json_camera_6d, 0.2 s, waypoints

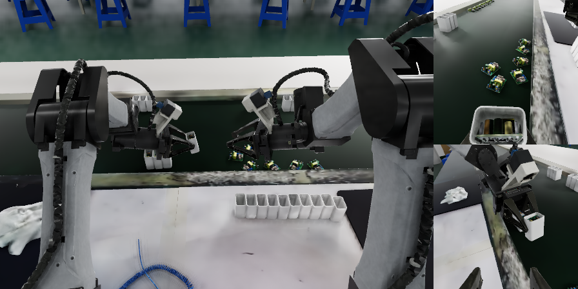R 42 -11 671, -93 5 35, 28 -50 82, 45. L -76 -5 782, 94 8 32, 23 55 -81, 35. Camera 573, -1 -76 -65
{"right": {"position": [0.042, -0.011, 0.671], "rotation": [-0.223, -0.863, -0.454, 0.280, -0.503, 0.818], "gripper": 0.045}, "left": {"position": [-0.076, -0.005, 0.782], "rotation": [0.242, -0.834, -0.496, 0.225, 0.545, -0.807], "gripper": 0.035}}

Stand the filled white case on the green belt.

{"right": {"position": [0.047, -0.019, 0.673], "rotation": [-0.209, -0.908, -0.363, 0.391, -0.417, 0.820], "gripper": 0.045}, "left": {"position": [-0.109, -0.036, 0.823], "rotation": [0.299, -0.826, -0.477, 0.379, 0.562, -0.735], "gripper": 0.029}}
